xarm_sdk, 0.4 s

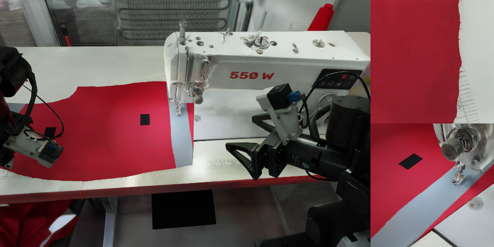R 201 -207 141, 72 58 -38, 62 -78 -1, 92. L 271 258 46, 3 15 -99, -92 38 3, 39. Camera -81 -14 530, 63 -16 -76, -18 -98 6
right.set_servo_cartesian([200.6, -207.4, 140.5, -179.2, -67.5, 37.8])
right.set_gripper_position(850)
left.set_servo_cartesian([270.8, 257.5, 46.3, 178.4, 8.5, -112.6])
left.set_gripper_position(361)

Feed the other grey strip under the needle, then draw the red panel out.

right.set_servo_cartesian([200.5, -207.4, 140.5, -178.9, -67.4, 37.4])
left.set_servo_cartesian([267.9, 254.4, 46.4, 178.8, 7.6, -113.6])
left.set_gripper_position(370)
